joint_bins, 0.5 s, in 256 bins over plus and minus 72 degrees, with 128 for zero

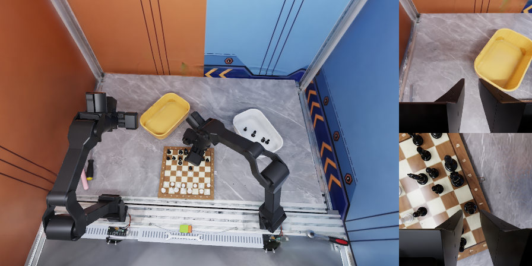R joints 45 111 81 -47 -6 -23, 282 -5 61, 9 24 -97, 93 -38 0, 21. L joints 0 68 67 -47 0 0, 327 304 235, 67 0 -75, 0 -100 0, 17. Camera -105 -19 940, 47 1 -88, 5 -100 1

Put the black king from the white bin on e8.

102 111 123 116 131 142 63 128 128 128 128 128 128 52
